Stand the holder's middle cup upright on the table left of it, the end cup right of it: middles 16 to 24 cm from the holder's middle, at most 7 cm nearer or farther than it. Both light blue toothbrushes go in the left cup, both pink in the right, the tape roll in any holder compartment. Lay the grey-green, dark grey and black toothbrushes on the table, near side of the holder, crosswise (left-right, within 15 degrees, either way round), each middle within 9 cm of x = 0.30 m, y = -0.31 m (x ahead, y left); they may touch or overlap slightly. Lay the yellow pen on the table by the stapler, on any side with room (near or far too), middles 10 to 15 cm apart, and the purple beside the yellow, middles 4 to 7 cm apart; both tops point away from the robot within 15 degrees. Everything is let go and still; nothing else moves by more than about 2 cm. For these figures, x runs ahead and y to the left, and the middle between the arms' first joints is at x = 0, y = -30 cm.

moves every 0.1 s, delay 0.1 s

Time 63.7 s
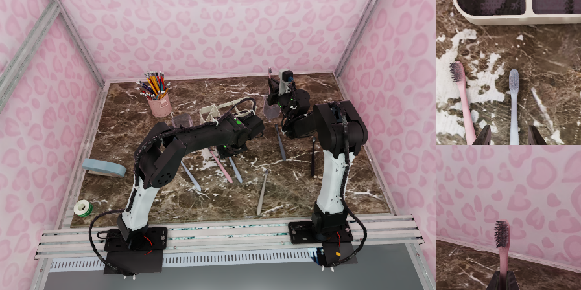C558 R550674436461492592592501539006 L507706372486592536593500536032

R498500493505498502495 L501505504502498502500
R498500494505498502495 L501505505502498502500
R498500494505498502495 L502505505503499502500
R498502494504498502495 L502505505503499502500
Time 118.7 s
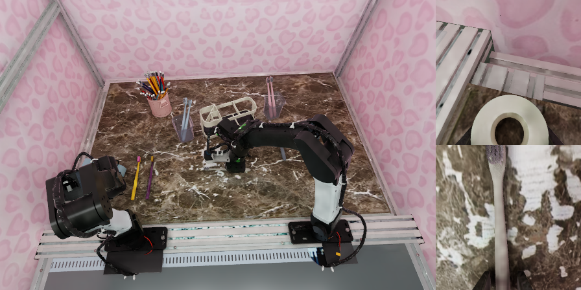C558 R510714356481598500505501600023 L380709315421557477472500596053

L506462509500510501490
L512462514499515501490
L515462516499517501490
L522466520499518501490
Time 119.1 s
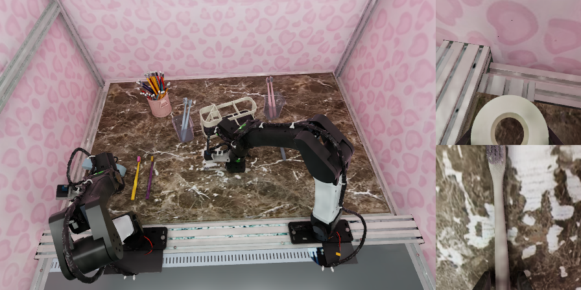C558 R510714356481598500505501600023 L382700317419556485481499598053

L528472523499518501490
L530476523499517501490
L531480521502515503490
L531483521504514504490
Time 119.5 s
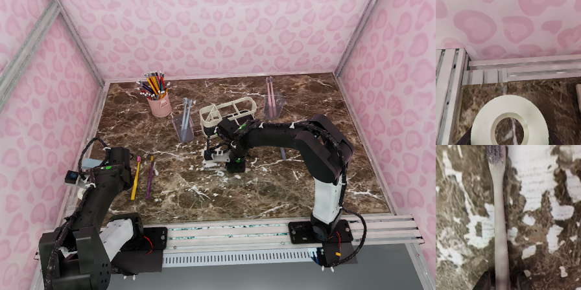C558 R510714356481598500505501600023 L393692325419558505507502600053

L530486521505512504490
L531488524506512504490
L533489526507512504490
L532490527508512503490
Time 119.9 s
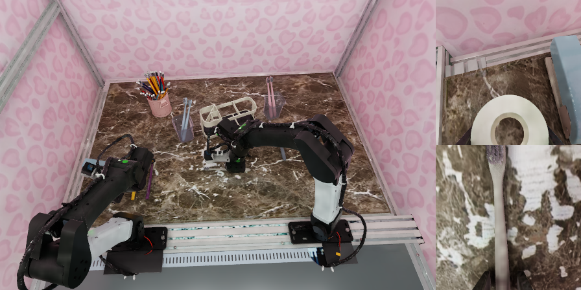C558 R510714356481598500505501600023 L402692330420557517524505597053

R501491500 L534491528509513502490
R501483500 L535492529509514502490
R501478501 L535492529509514501490
R512471504501505501500 L537493531509515501490
